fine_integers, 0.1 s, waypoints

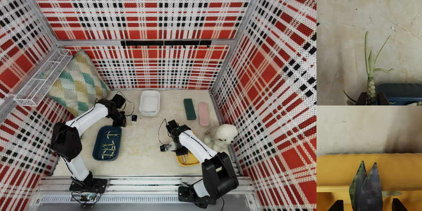R 228 -217 71, 6 -19 -98, 97 22 2, 51. L 348 161 106, 7 -19 -98, -100 -8 -6, 11. Camera -72 -103 892, 61 5 -79, 8 -100 0
22761,-21714,7068,18526,23220,-1642,5134,34800,16080,10636,22231,-20703,2837,1075

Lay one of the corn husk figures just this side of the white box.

22815,-21660,7107,18357,23284,-1564,5026,37579,11855,9470,22778,-20173,2998,804
